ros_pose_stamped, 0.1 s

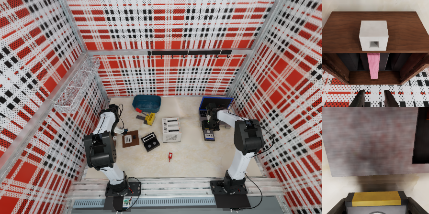R 373 -273 35, 14 -2 -99, -9 -100 1, 70. L 289 443 122, -5 50 -86, -99 -12 -1, 24. Camera -138 87 896, 65 -1 -76, -1 -100 0
right_pose: {position: {x: 0.3732, y: -0.2725, z: 0.0349}, orientation: {x: 0.996, y: -0.047, z: 0.069, w: 0.008}}
right_gripper: {position: 0.0702}
left_pose: {position: {x: 0.2888, y: 0.4431, z: 0.1222}, orientation: {x: -0.724, y: 0.637, z: 0.192, w: 0.179}}
left_gripper: {position: 0.0236}

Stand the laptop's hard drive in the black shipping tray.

right_pose: {position: {x: 0.3802, y: -0.2717, z: 0.0563}, orientation: {x: 0.995, y: -0.047, z: 0.088, w: 0.007}}
right_gripper: {position: 0.0289}
left_gripper: {position: 0.0226}
